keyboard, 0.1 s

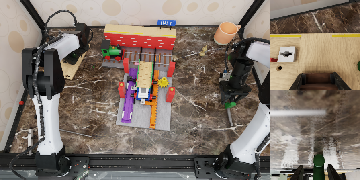R 390 668 262, -3 87 -50, 100 1 -2, 41. L -375 678 522, -68 70 20, 28 0 96, 48. Camera 702, -2 90 44, 100 3 0

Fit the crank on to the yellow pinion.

R> f3 s1 x1 L> x43
